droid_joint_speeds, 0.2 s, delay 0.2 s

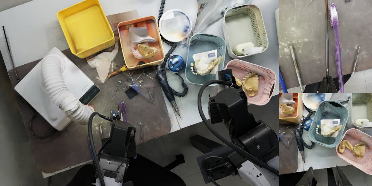R joints 11 58 61 -65 10 17, 235 -210 201, 49 -7 -87, -14 -99 0, 36. L joints -32 74 42 -46 0 -18, 204 105 53, 19 -11 -98, -25 -97 6, 3. Camera 270 16 1163, 5 -2 -100, -34 -94 0

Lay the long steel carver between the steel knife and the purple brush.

[0.00, 0.00, 0.00, 0.00, 0.00, 0.00, 0.60, 0.01, -0.07, -0.12, 0.05, -0.02, -0.09, 1.00]
